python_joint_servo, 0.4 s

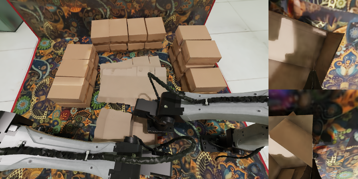R joints 76 103 69 -58 -10 79, 46 -94 59, -17 1 -98, -6 -100 0, 2. L joints -98 117 92 -58 -2 -24, -51 -14 73, 1 -13 -99, -96 -28 2, 2. Camera -33 1 617, 45 1 -89, 1 -100 -1
right.servo_j([1.331, 1.797, 1.204, -1.015, -0.170, 1.385])
right.gripper.move(0.002)
left.servo_j([-1.705, 2.041, 1.602, -1.007, -0.027, -0.416])
left.gripper.move(0.002)

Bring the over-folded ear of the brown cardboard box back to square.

right.servo_j([1.330, 1.799, 1.208, -1.020, -0.171, 1.389])
right.gripper.move(0.000)
left.servo_j([-1.697, 2.266, 1.914, -1.281, 0.002, -0.400])
left.gripper.move(0.000)
